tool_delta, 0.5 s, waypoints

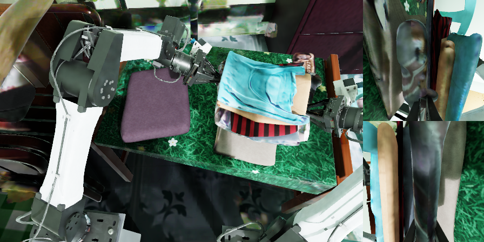R 310 565 336, -71 49 51, 48 86 -16, 22. L 77 551 451, 90 38 -22, 37 -92 -7, 10. Camera 686, -5 87 49, 100 5 0

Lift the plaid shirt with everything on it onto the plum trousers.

R502488501508502502478 L503493499504502499490
